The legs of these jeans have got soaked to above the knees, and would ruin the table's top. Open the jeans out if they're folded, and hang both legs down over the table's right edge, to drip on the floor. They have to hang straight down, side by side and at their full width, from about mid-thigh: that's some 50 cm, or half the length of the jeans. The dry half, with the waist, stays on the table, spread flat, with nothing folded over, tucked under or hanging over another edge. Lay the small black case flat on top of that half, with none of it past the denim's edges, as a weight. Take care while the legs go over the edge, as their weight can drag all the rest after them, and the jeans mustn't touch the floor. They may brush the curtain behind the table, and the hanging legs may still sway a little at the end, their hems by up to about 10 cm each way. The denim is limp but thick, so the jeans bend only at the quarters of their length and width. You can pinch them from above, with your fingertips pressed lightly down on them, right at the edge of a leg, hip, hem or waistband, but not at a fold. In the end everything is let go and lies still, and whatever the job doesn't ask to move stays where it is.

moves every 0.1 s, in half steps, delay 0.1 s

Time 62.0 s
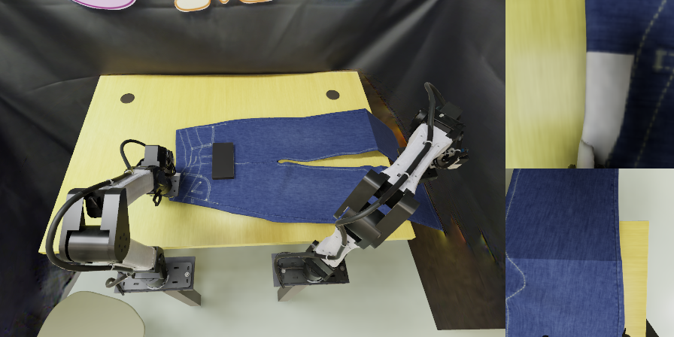C559 R611669346534594500504499400039 L430717360498594534600503497010

L587494528503494493492
L590494528504494495492
L586494526504492495492
L585494524504492495492
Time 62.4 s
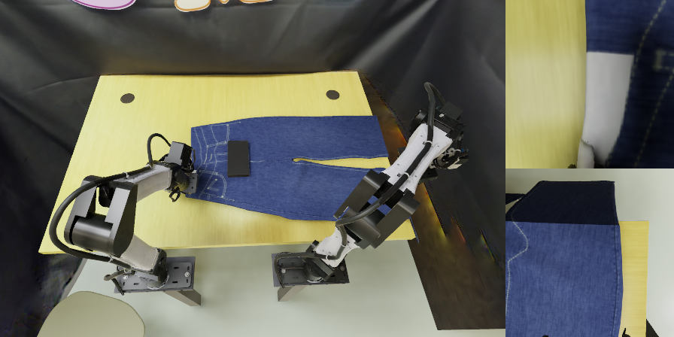C559 R611669346534594500504499400039 L443717363498594534600503496010

L590494525503492493492
L595494525503492491492
L603494526504494488492
L607494526503494486492
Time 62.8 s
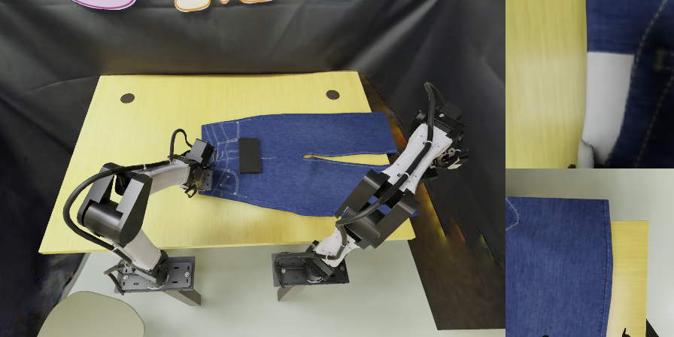C559 R611669346534594500504499400039 L454717366494594535600507497010

L608494523503496486492
L611494523503496486492
L610494522501496487492
L605494522501496487492
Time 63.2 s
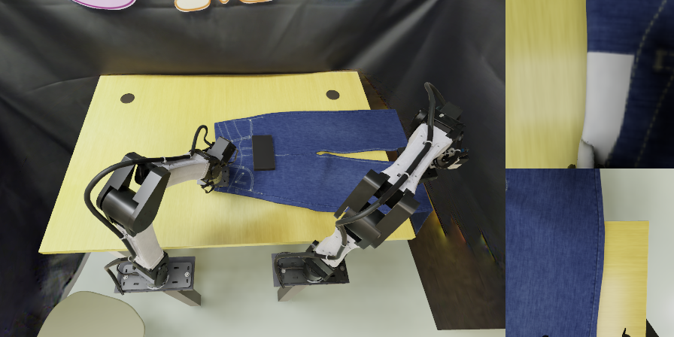C559 R611669346534594500504499400039 L467717370494593535600507498010

L607494521503496486492
L607494521502496489492
L603494519502496489492
L600496521503496491492
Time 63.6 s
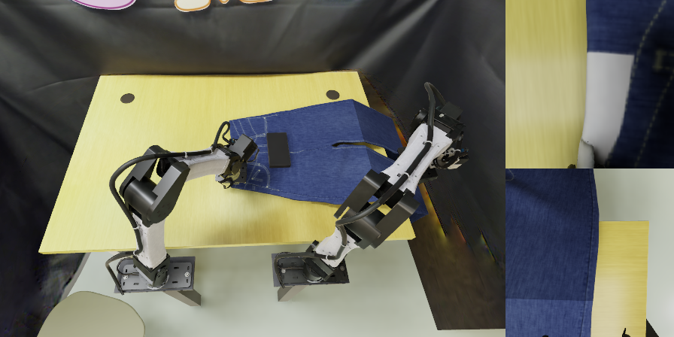C559 R611669346534594500504499400039 L482717373496594535600505498010

L594496520503496493492
L588496519503496493492
L562496513502496496492
L548496513502494496492
